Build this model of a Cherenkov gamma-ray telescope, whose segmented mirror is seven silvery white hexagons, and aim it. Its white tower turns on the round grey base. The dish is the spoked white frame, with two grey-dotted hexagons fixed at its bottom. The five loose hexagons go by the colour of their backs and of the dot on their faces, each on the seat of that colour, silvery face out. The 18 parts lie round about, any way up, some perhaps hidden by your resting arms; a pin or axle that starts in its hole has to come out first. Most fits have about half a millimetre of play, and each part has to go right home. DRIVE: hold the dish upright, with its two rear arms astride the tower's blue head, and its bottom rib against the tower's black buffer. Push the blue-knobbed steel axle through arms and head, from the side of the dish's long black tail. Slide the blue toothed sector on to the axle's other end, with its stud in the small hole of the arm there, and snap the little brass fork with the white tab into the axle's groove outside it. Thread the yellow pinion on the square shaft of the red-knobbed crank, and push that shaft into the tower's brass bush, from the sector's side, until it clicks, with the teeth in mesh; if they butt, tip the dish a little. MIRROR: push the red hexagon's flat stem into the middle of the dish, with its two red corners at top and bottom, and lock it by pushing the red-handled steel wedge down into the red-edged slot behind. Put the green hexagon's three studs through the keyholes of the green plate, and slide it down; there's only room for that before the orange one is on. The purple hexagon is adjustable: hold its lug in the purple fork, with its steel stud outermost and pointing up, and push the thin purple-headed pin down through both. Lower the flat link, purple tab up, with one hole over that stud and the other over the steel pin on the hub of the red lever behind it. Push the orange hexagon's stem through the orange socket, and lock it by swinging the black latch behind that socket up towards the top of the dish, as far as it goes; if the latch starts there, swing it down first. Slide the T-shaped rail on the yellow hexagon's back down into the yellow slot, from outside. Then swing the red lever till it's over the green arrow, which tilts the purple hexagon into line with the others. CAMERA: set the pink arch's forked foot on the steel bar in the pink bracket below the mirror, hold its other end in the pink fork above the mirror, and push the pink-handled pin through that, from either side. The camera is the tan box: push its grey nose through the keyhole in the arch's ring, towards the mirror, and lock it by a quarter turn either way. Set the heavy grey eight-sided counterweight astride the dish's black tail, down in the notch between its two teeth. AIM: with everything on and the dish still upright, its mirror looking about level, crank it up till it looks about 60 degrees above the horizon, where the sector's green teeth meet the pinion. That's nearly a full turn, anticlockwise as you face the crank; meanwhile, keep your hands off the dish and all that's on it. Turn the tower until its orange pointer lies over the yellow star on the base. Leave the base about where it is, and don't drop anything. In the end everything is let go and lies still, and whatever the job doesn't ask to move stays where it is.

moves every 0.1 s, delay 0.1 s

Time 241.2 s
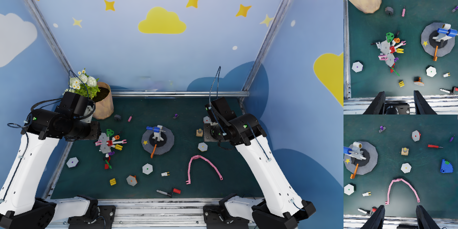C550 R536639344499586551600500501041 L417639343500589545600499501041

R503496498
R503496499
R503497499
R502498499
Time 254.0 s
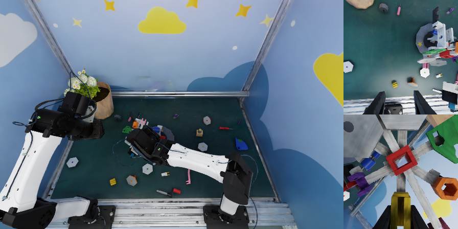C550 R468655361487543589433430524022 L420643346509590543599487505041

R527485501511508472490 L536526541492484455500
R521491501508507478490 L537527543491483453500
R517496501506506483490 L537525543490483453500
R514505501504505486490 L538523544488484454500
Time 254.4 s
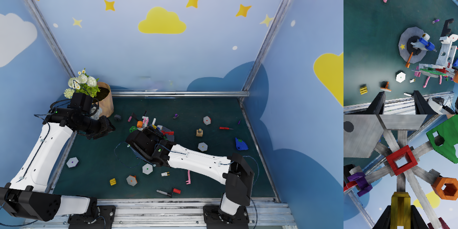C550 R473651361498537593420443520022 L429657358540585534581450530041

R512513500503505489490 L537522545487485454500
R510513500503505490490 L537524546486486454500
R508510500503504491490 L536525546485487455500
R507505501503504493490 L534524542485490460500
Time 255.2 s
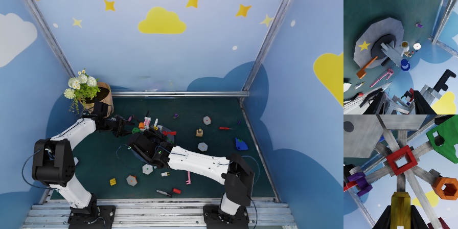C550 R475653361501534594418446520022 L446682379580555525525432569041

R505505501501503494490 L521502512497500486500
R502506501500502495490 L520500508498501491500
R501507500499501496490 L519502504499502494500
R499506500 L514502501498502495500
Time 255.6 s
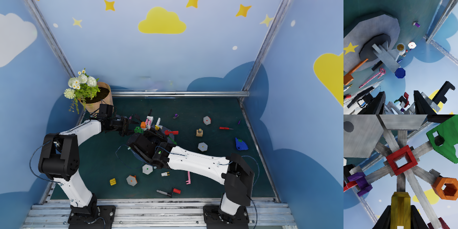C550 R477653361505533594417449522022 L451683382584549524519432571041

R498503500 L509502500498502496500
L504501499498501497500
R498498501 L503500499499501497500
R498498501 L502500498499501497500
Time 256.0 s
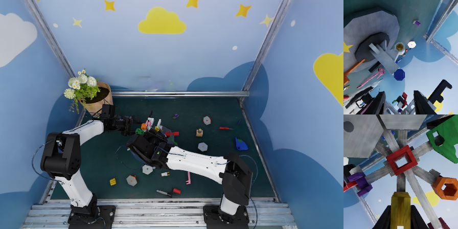C550 R477655361506534594415452522022 L453684383584548524518432571041

R498497501 L502500498499502497500
R498498501 L502500498499502498500
R499498500 L502499499
hold
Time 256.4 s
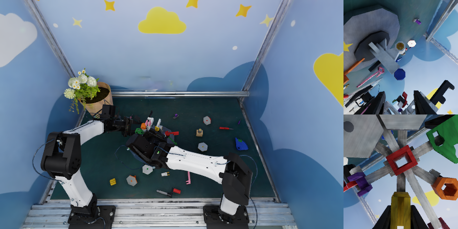C550 R477654361506533594415451522022 L454684382586547522518433572041

hold
hold
hold
hold
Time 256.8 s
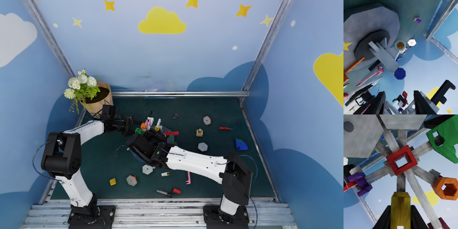C550 R477654361506533594416451522022 L454684382586546522518433572041

L510501504501501498500
L519503506502501496500
L520503507503501496500
L519503507503500497500
L514505506
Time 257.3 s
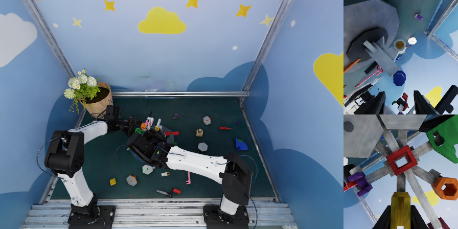C550 R477654361506533594416451522022 L459685383587544520518432571041

L511507505
L509509504
L507509503
L506509503
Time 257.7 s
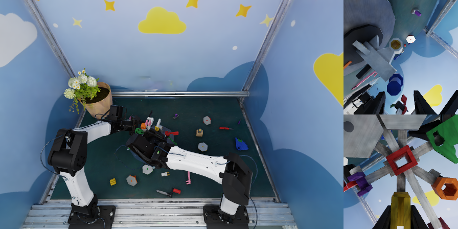C550 R477654361506534594416451522022 L463686384589542520517430570041

L505509503
L505511503499498502500
L504512503499498502500
L503511503499497502500
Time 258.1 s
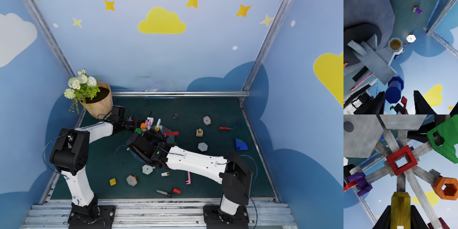C550 R476654361505534594416451522022 L466687384589541519517431570041

L501506504500497502500
L500503504501497502500
L499504504501497502500
L499503504501497502500
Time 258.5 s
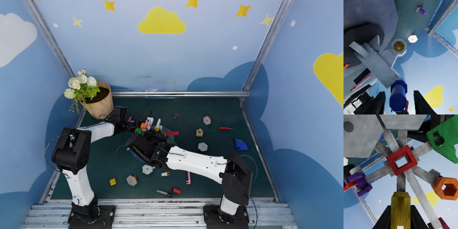C550 R476654361505534594416451522022 L467688384589542518518431571041

L499503504501497502500
L498503504501497502500
L498503503
L499503502
L499503500
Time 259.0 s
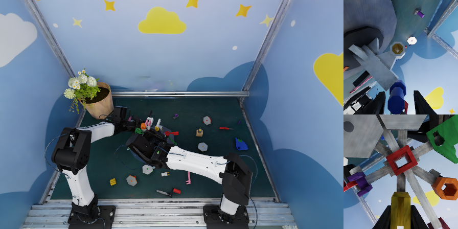C550 R476654361505534594416451522022 L467689385588543521517431570041

L499502499
hold
hold
hold
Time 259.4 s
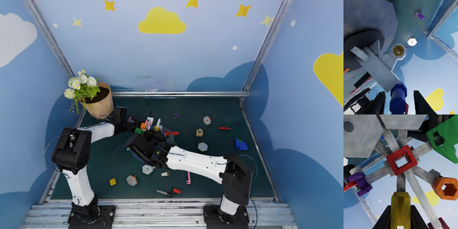C550 R476654361505534594416451522022 L466689385588543521517431570041

hold
L500499499501499500500
L500499498503498501500
L500498499503498501500
L501494501503499501500
L501488503504499500460
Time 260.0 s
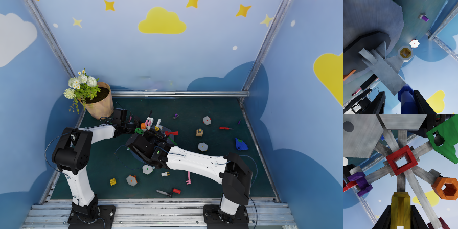C550 R476654361505534594416451522022 L466692383587545521517432572041

L501488503504500500460
L499494498500500500482
L499496496499501500485
L499496496499501500485
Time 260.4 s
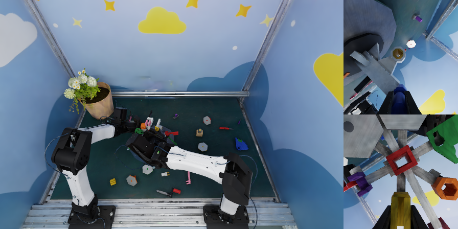C550 R476654361505534594416451522022 L466690385587544524517429568017

L500496496499501500485
L500496496
L500496497
L499496497
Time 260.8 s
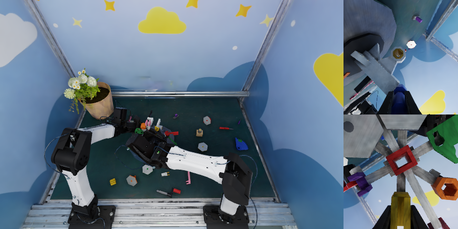C550 R476654361505534594416451522022 L466690385586544525517429569017

L499496497
L498496497
L497496497
L496496497
L496496497
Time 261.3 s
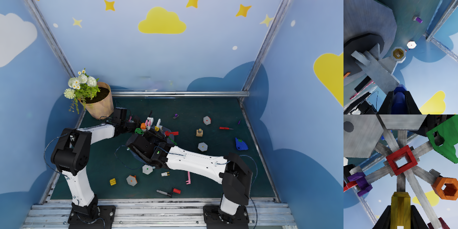C550 R476654361505534594416451522022 L466690385586545525517429569017

L494496497500503498490
L492496498500503498490
L488497498499503498490
L484497499499503498490
L478497500499503498490
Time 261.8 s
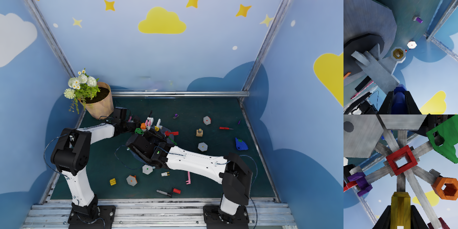C550 R476654361505534594416451522022 L466690385586545524518430569017

L474497501500503498490
L470498503500503498490
L469498504501503498490
L470498505501503498490
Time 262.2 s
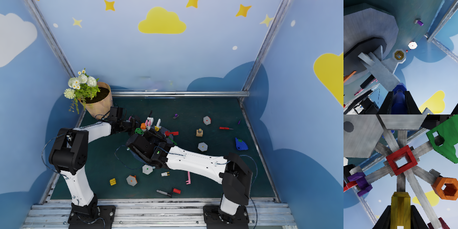C550 R476654361505534594416451522022 L460690385586546522519431570017

L470498507502502497490
L472498510503501497490
L474498513504500497490
L478498514505500498490
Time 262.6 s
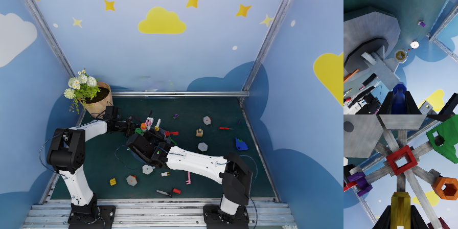C550 R476654361505534594416451522022 L453690384586547520519433572017

L482498514505500497490
L481498516505499498490
L479497518505499498490
L477497519505498498490
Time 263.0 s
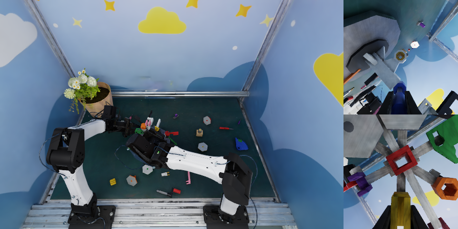C550 R476654361505534594416451522022 L453690384586547519520433572017

L478497518506498498490
L479497518506497498490
L480497518506497498490
L481497519506497498490
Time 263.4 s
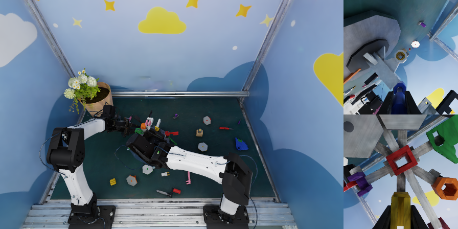C550 R476654361505534594416451522022 L452690384587547518521434572017

L481497519506497498490
L481497519506497498490
L481497519506497498490
L482497519506497498490
L482497519506497498490
L482497519505497498490
L482497519505497498490
L482497519506497498490
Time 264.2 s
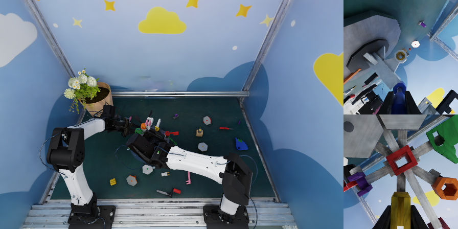C550 R476654361505534594416451522022 L452690384587547518521434572017

L482497519506497498490
L482497519506497498490
L500500500500500500490
hold
L499500502
L498500502
L499500502
L499500502
L500499502
hold
L500498503510500498490
L500497504519500496490
L499501500508500498490
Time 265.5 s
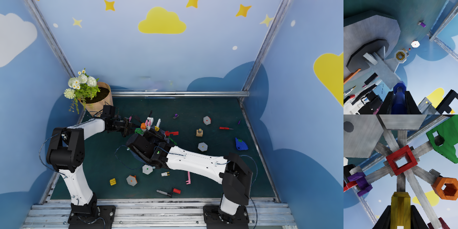C550 R476654361505534594416451522022 L452690384587546519520432570017

L498504496494501501490
L498503499484501503490
L498502503479501504490
L498502504485501503490
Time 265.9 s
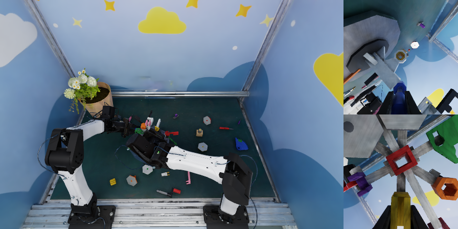C550 R476654361505534594416451522022 L451690384586548518521436574017

L498503503491501501490
L498498507510501497490
L498492512526502494490
L497494507528502494490
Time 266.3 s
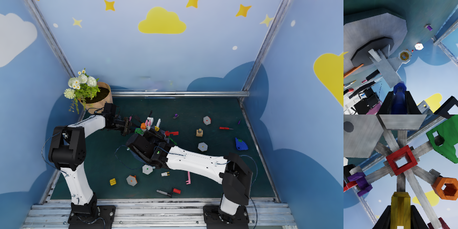C550 R476654361505534594416451522022 L451690384585550514522441578017

L497496503525501495490
L496500499508501498490
L495504495493501501490
L495504498483501503490
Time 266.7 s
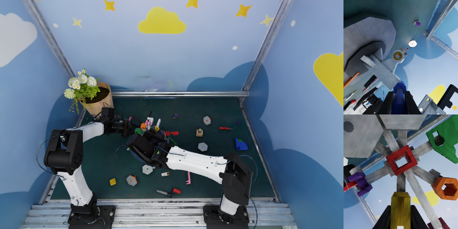C550 R476654361505534594416451522022 L451690384587544522519428567017

L495503503478501504490
L496502505484501503490
L496503505491501502490
L496501507506500498490
